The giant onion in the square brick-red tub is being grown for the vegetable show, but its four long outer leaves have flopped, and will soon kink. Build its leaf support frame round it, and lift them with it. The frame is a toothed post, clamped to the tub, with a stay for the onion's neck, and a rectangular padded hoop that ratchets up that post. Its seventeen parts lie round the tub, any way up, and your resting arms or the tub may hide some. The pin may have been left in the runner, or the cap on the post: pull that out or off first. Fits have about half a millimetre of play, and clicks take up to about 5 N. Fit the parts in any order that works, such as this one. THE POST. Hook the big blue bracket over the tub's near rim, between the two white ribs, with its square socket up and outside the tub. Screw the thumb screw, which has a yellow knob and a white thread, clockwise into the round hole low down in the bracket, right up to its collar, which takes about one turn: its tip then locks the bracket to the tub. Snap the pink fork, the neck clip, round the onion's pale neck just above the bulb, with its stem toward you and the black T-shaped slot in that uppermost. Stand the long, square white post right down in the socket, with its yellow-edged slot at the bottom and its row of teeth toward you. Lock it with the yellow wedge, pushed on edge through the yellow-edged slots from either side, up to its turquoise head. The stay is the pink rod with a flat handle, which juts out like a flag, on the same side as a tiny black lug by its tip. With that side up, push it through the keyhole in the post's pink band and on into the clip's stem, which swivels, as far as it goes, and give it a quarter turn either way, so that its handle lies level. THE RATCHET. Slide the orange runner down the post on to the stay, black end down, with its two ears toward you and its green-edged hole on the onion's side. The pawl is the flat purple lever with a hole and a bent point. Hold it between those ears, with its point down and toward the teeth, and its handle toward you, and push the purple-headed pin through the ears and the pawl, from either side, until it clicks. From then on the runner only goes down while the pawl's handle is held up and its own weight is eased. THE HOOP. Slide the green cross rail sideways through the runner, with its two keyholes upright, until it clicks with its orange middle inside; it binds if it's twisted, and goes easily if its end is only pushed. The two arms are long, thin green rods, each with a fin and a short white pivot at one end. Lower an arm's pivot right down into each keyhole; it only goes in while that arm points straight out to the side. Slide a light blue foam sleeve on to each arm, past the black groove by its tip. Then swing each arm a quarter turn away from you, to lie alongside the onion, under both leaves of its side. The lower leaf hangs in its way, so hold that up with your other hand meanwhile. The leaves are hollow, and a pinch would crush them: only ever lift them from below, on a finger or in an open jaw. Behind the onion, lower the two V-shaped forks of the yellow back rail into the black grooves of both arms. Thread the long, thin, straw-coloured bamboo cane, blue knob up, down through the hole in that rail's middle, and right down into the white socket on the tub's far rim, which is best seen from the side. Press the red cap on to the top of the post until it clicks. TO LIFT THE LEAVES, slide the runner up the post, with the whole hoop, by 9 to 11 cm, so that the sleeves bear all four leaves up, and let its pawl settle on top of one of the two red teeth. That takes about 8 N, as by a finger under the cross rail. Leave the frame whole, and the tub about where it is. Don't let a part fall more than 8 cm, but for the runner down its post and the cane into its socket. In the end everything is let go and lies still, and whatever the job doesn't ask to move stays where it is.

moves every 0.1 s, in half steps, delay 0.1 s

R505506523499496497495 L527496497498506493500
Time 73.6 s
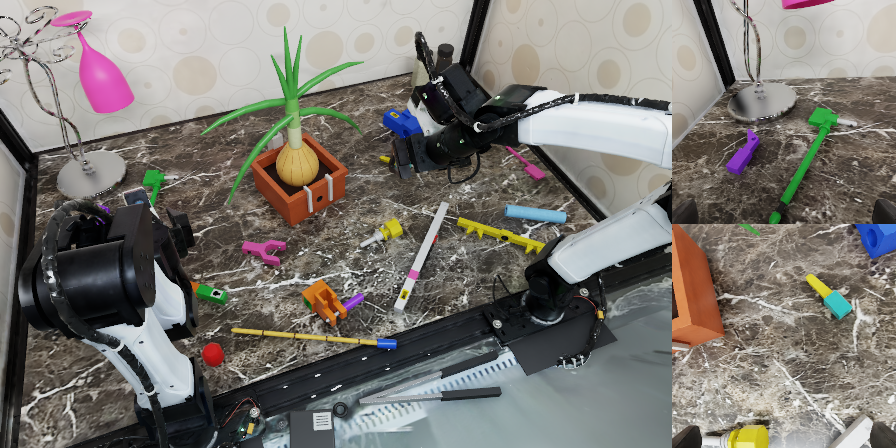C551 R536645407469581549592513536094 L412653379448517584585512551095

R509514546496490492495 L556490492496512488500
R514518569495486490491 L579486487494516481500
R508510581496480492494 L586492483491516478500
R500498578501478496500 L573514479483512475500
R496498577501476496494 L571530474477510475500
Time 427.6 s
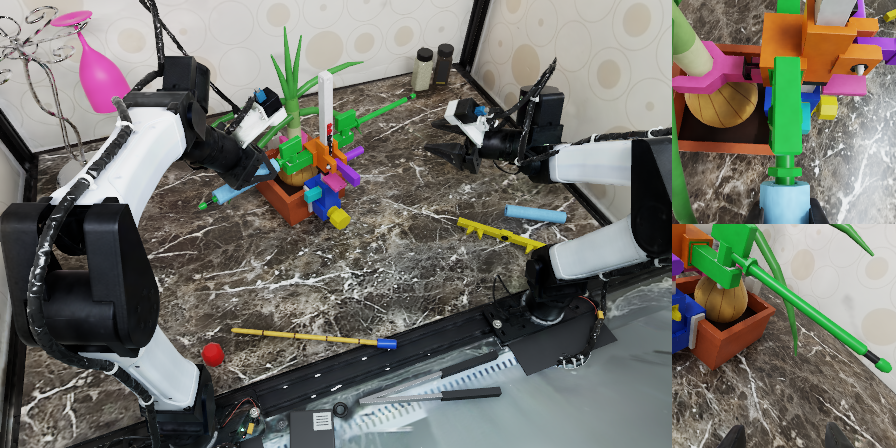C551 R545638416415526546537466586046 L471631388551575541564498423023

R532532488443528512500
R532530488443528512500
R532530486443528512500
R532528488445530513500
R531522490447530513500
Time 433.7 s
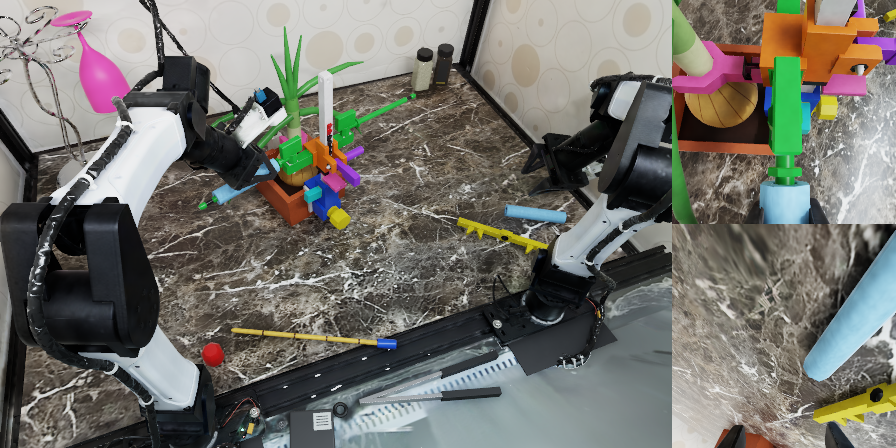C551 R596659407464591522509527404046 L471631388551575541564498423023

R522520467462530499500
R520520467464528500500
R513516469468520500500
R515514469470520500500
R515516469468520500500
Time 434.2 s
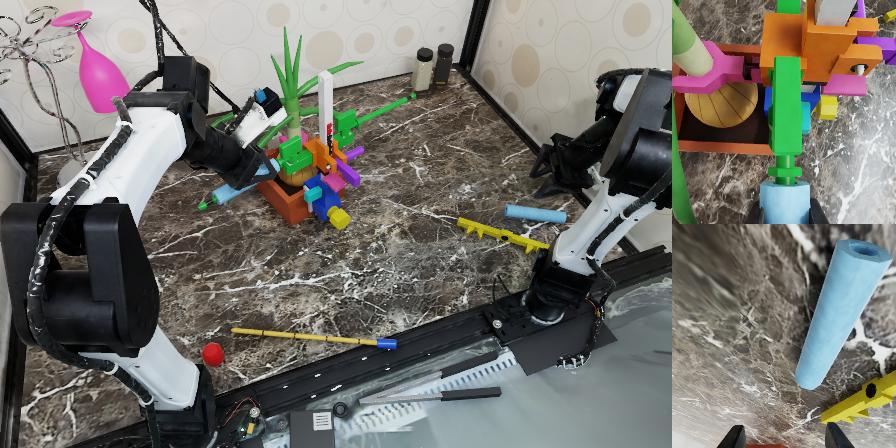C551 R600661406465592516493514401046 L471631388551575541564498423023

R516516467468520500500
R514516467466520501500
R509514467472514501500
R506512470477510500500
R500510468479504499500
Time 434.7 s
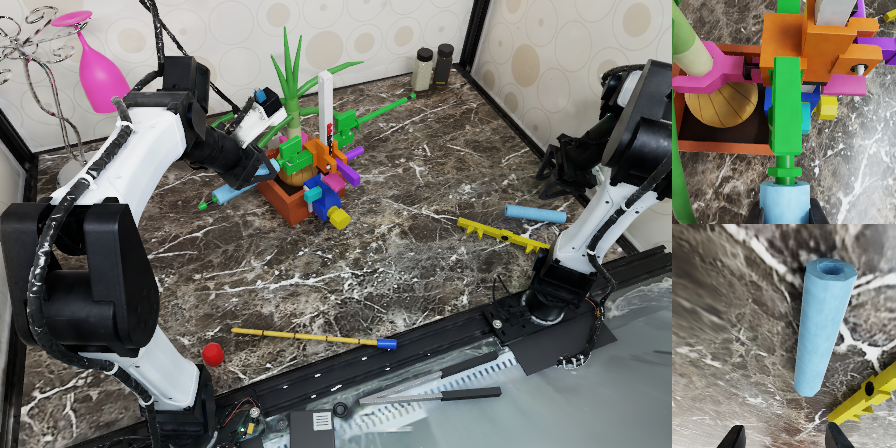C551 R602662406465593512484507402046 L471631388551575541564498423023

R500510470482502498500
R499510472482502498500
R499510472484500499500
R498510476485500499500
R498506482490500499500
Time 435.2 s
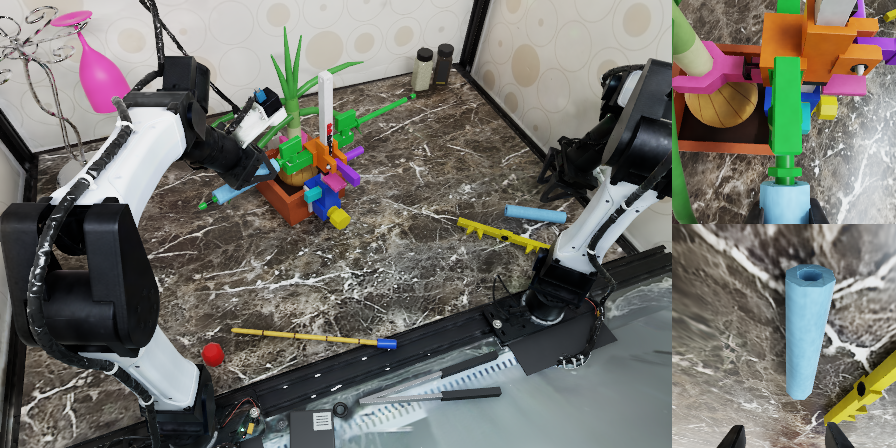C551 R603662403466594507482501402046 L471631388551575541564498423023

R498504489494500500500
R498502493
hold
hold
hold
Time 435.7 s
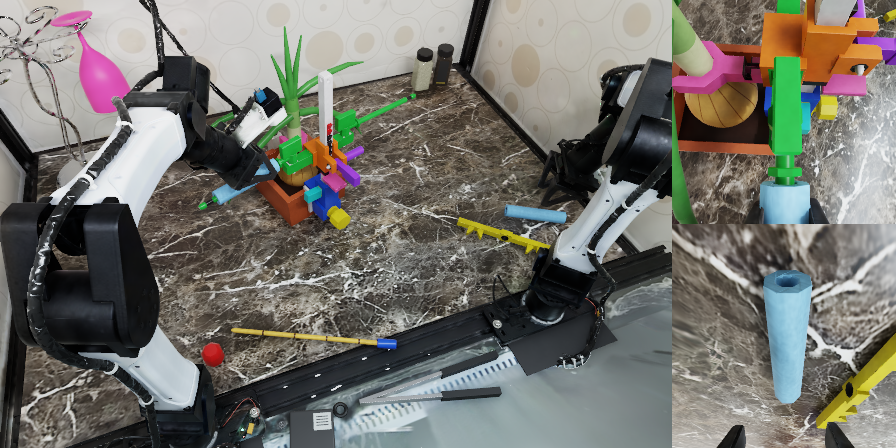C551 R603663402466594505482499402046 L471631388551575541564498423023

hold
R489522500
R481540500501498498500
R483538500
R486538510
R492534516506500496500
R491536514
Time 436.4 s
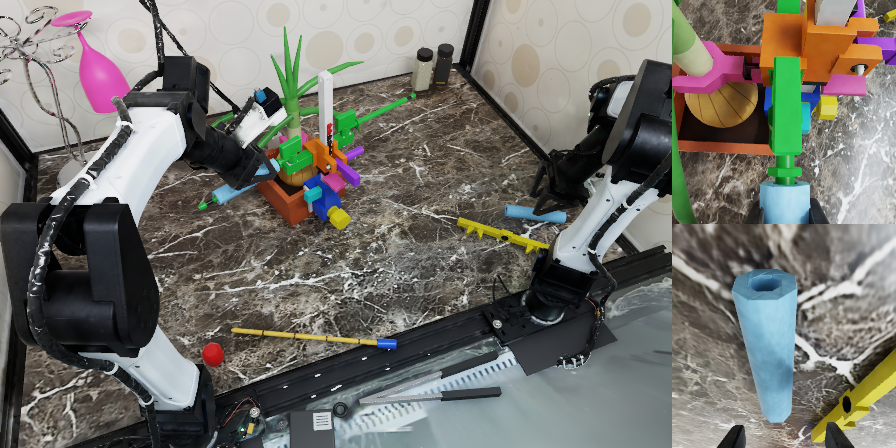C551 R599669400466594503483497402046 L471631388551575541564498423023

R492532512
R493526514505500498500
R494524513505500498500
R496518511
R496518511
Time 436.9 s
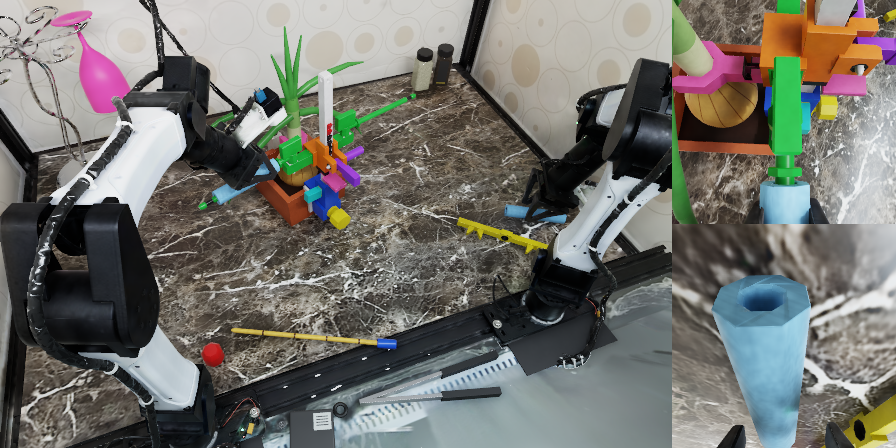C551 R598674401466594503483497402046 L471631388551575541564498423023

R494518511
R493520508
R494516506
R495510509
R497504508
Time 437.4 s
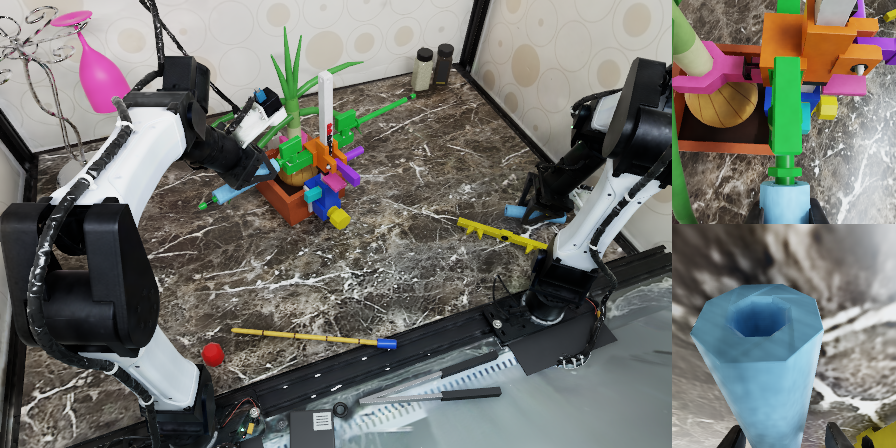C551 R597676401467594503482497402046 L471631388551575541564498423023

R497504508504498499486
R498504506503498499486
R498504506503498499492
R497502503
hold
